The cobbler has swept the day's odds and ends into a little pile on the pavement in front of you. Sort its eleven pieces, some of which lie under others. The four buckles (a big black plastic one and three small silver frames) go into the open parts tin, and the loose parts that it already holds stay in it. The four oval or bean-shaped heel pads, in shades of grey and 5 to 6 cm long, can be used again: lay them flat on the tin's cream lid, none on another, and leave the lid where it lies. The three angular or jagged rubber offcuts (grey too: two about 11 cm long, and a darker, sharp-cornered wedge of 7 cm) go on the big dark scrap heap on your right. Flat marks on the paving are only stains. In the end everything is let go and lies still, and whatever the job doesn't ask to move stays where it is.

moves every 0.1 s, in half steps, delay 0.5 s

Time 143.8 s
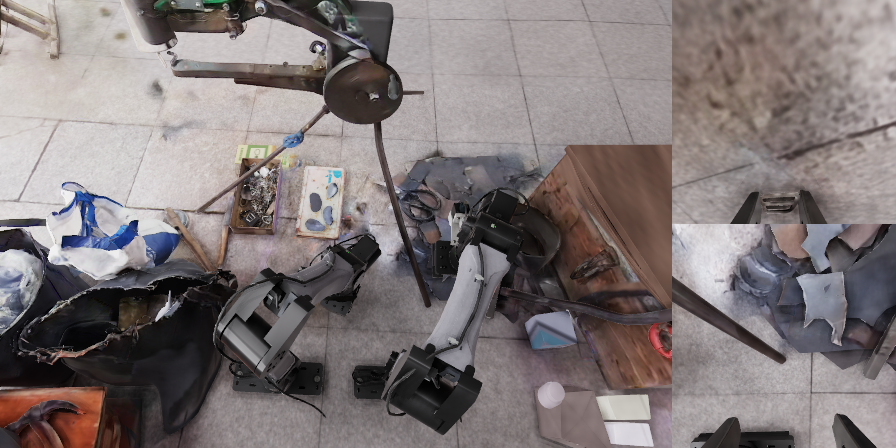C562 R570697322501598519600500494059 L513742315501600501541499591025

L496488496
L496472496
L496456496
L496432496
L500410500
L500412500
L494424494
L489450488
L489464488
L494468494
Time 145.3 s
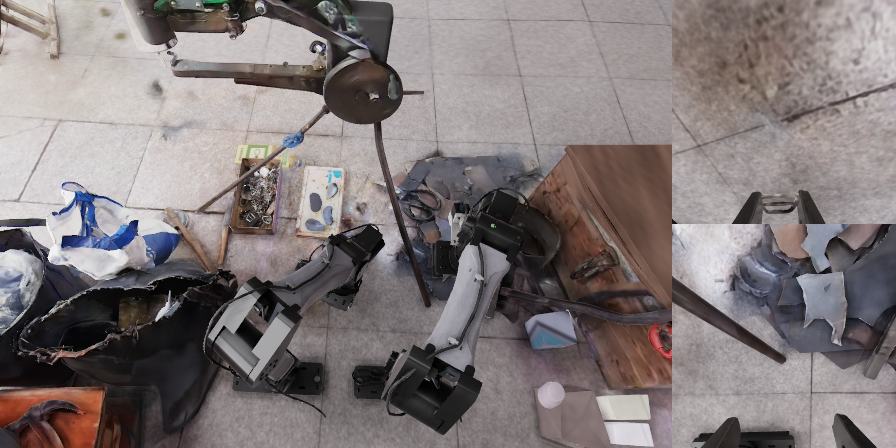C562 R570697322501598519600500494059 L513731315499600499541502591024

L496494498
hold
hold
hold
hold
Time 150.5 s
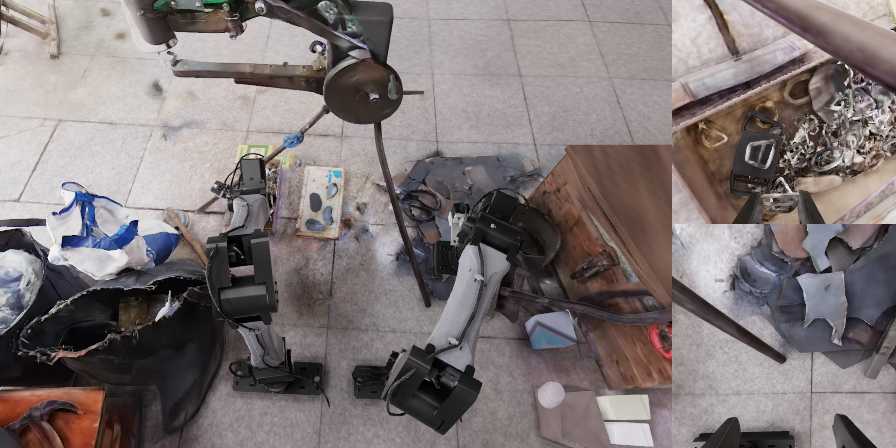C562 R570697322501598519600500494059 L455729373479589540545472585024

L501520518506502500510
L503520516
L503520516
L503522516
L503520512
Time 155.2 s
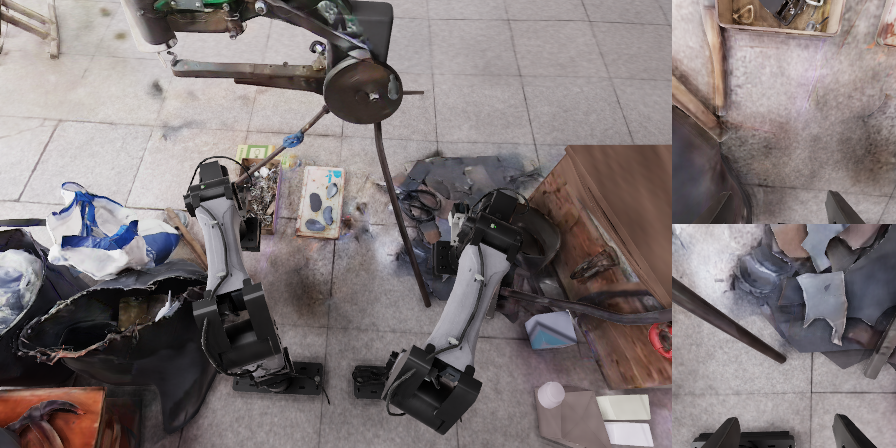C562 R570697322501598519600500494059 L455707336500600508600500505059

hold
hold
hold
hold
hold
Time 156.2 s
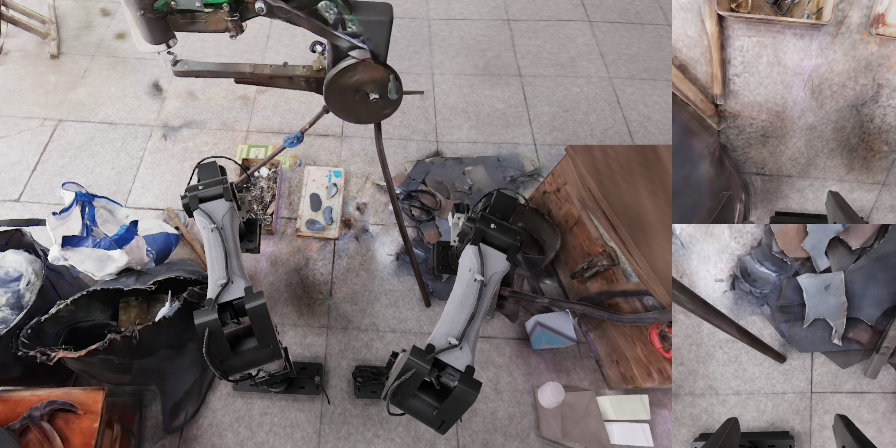C562 R570697322501598519600500494059 L456704333501600507600499505059

hold
hold
hold
hold
hold
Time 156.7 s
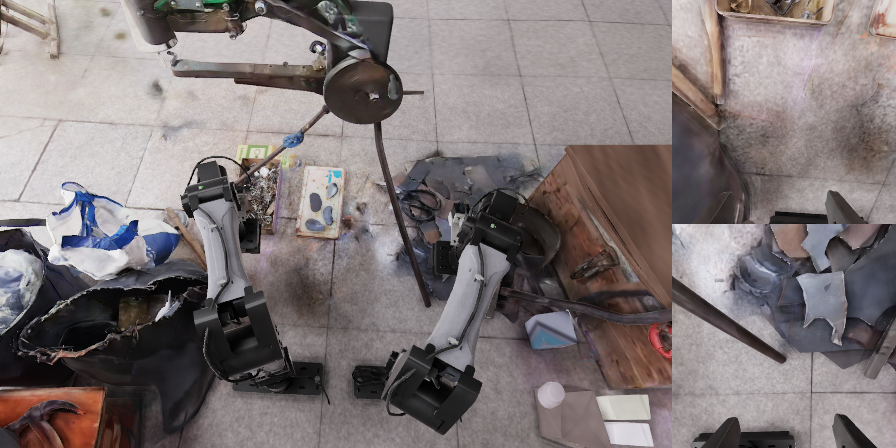C562 R570697322501598519600500494059 L456704333501600507600499505059

hold
hold
hold
hold
hold
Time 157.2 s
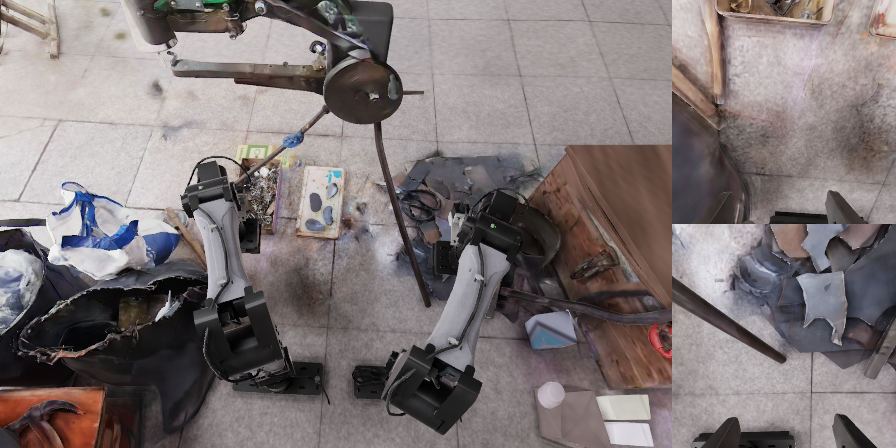C562 R570697322501598519600500494059 L456704333501600507600499505059

done
